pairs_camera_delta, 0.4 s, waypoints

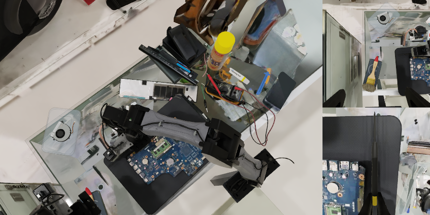R -101 130 1074, -15 46 88, -67 -70 25, 7. L -237 261 794, -28 -12 95, 79 -59 16, 91. Camera 1133, 0 -26 -97

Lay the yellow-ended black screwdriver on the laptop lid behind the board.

R: position x=-9 y=-1 z=+18 rotation rx=+1.4 ry=-1.9 rz=+0.8 grip=-6 | L: position x=+0 y=+0 z=+0 rotation rx=-0.1 ry=+0.0 rz=-0.1 grip=+1
